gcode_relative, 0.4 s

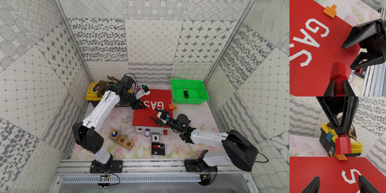R 262 -1 220, 53 85 -3, 79 -48 39, 58. L 287 72 275, 4 -68 -73, -88 -36 30, 15. Camera -132 80 886, 63 -2 -77, -1 -100 2

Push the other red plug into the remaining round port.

T1 G91 G1 X10.2 Y5.0 Z-2.7 A0.1 B-1.4 C1.8 S58.2
T2 G91 G1 X-0.9 Y-0.1 Z-0.2 A0.0 B0.0 C0.0 S0.0
